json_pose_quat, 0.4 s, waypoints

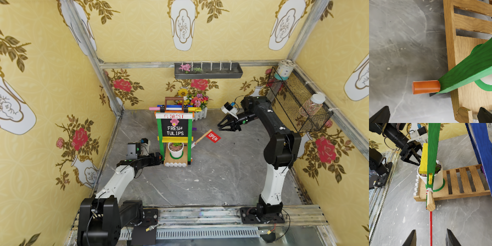R 365 -123 263, -11 90 -42, 96 -1 -27, 31. L 281 243 94, 55 -35 -75, -9 -93 37, 91. Camera -140 64 889, 65 0 -76, -1 -100 -1
{"right": {"position": [0.365, -0.123, 0.263], "rotation": [0.451, -0.648, -0.540, -0.290], "gripper": 0.031}, "left": {"position": [0.281, 0.243, 0.094], "rotation": [0.193, 0.936, 0.010, 0.293], "gripper": 0.091}}

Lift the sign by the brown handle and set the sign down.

{"right": {"rotation": [0.451, -0.649, -0.540, -0.290], "gripper": 0.032}, "left": {"position": [0.230, 0.265, 0.148], "rotation": [0.199, 0.936, -0.004, 0.292], "gripper": 0.092}}
